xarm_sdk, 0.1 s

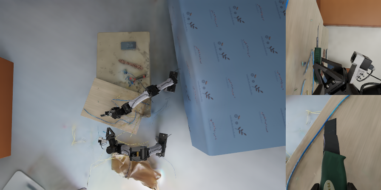R 513 115 73, 68 23 -70, 31 -95 -2, 36. L 499 248 124, 49 -87 -8, 6 -6 100, 31. Camera 227 90 1496, 2 -14 -99, -98 -19 0
right.set_servo_cartesian([513.4, 114.8, 73.0, -178.5, -45.6, 16.7])
right.set_gripper_position(335)
left.set_servo_cartesian([499.0, 248.2, 123.6, 94.5, 1.6, 29.5])
left.set_gripper_position(283)

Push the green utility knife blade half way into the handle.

right.set_servo_cartesian([514.4, 111.2, 30.1, -180.3, -43.3, 16.0])
right.set_gripper_position(0)
left.set_servo_cartesian([474.8, 257.6, 139.6, 94.8, 2.5, 26.4])
left.set_gripper_position(282)
